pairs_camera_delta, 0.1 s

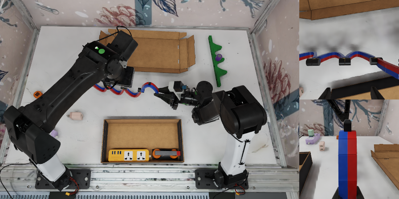R 31 -28 819, -98 -18 7, 19 -93 32, 18. L -100 -72 743, 7 12 99, 98 17 -9, 51. Camera 847, 2 -38 -92

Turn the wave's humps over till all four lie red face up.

R: position x=+1 y=-2 z=-9 rotation rx=-33.0 ry=-6.8 rz=+1.7 grip=-18 | L: position x=-6 y=+0 z=+19 rotation rx=-1.2 ry=-2.6 rz=+1.0 grip=+1
